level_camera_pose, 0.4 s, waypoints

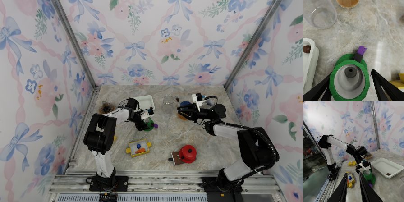R 159 614 429, -99 -10 9, 5 33 94, 28. L -27 831 475, 61 78 13, 25 -4 -97, 79. Camera 879, 1 78 63, 100 -1 0
R540653357401490509505533594028 L493708369561578513525496403079

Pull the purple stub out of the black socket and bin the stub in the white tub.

R533673360402503521521528594033 L491700369562577517525501403080
